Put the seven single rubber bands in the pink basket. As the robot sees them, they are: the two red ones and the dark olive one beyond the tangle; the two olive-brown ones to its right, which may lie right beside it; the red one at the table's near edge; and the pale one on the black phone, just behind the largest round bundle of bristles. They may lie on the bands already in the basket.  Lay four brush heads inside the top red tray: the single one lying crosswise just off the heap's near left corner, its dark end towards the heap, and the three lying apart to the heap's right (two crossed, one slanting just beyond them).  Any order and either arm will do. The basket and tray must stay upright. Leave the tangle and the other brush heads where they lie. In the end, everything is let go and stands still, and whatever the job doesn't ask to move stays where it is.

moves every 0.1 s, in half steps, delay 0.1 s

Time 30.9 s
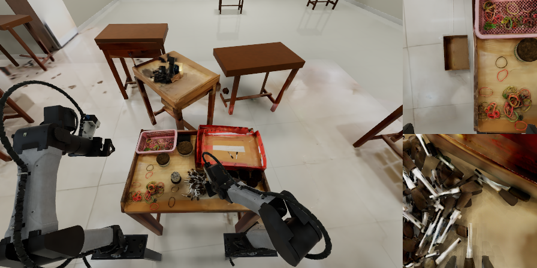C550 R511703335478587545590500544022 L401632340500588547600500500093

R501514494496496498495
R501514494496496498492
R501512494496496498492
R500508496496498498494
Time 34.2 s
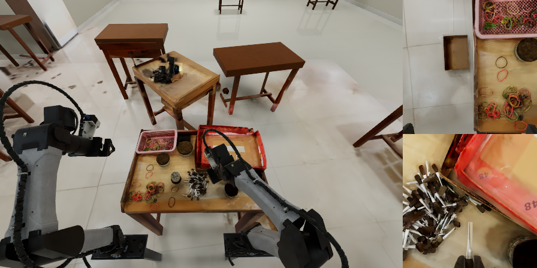C550 R514675340478588542587498549009 L401632340500588547600500500093

R544508541470474483500
R533526533471474486500
R527532542474476490500
R522532551479476492500
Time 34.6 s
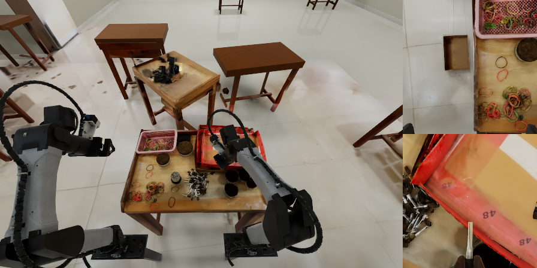C550 R522671351483593532583496555009 L401632340500588547600500500093

R522536551481478493500
R521546552481478493500
R519550549481478493500
R512548539483482494500
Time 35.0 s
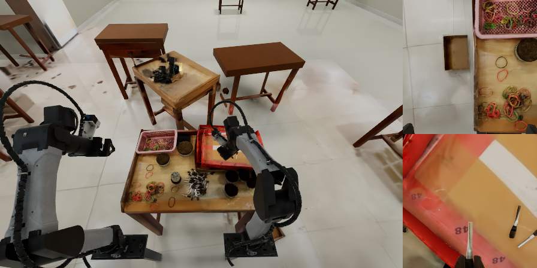C550 R527675362485596525579496562009 L401632340500588547600500500093

R508548528483482494500
R506546520483484494500
R505544518483484494500
R506542510482488496500
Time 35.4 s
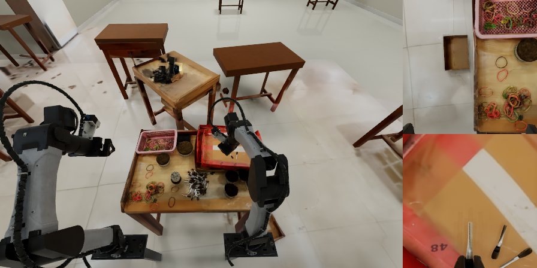C550 R529680370487597520574496567009 L401632340500588547600500500093

R506540501482490496500
R504538495485490495500
R503538495485490495500
R504538495485492495500
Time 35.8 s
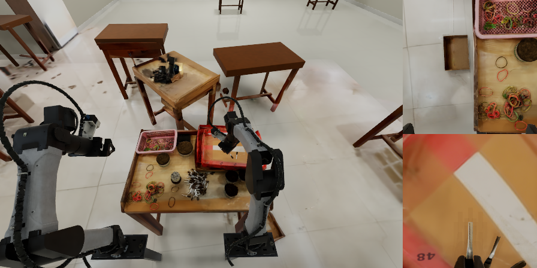C550 R530682372487598516571497570009 L401632340500588547600500500093

R503534495485494495500
R503536493485494495500
R504538491485494495500
R505536489485494495500
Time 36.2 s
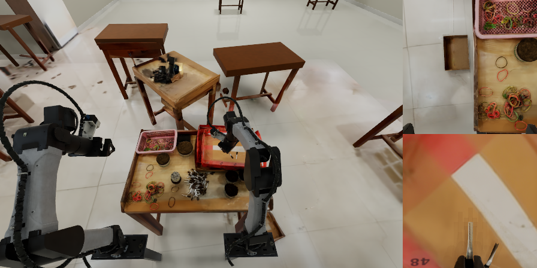C550 R530684374488598514569498573009 L401632340500588547600500500093

R504532487487496496514
R504526487488498497514
R504524487488498497510
R504524487488500497500
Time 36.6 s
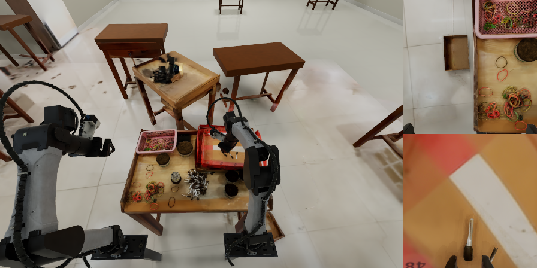C550 R530686374489599513567498574022 L401632340500588547600500500093

R503524488488500497500
R503522488490500497500
R502514492494500499500
R500506496
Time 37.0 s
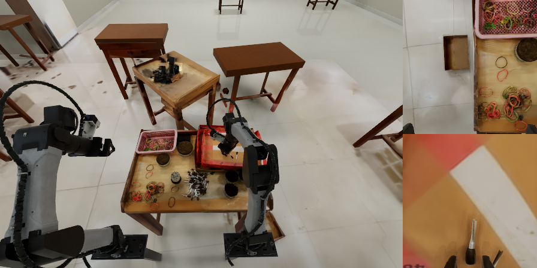C550 R531688373490599509567500574022 L401632340500588547600500500093

hold
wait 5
R497478492500496500500
R494456488500492500500
R476432466500488500500
